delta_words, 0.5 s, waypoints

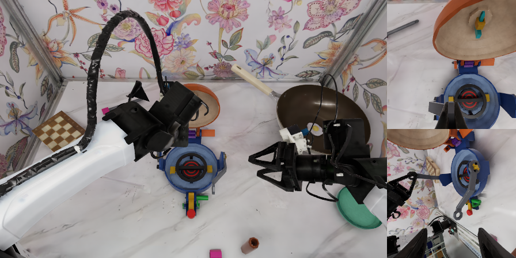R 164 498 246, -81 51 28, 48 86 -17, 64. L -55 494 346, 1 79 62, 100 0 -2, 6. Camera 696, 1 81 58, 100 -1 0

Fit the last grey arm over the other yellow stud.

R right 40 down 35 near 87 tipnear 39 cw 6 tipright 3 open 1 L left 4 down 9 near 63 tipaway 13 ccw 2 tipright 3 close 2
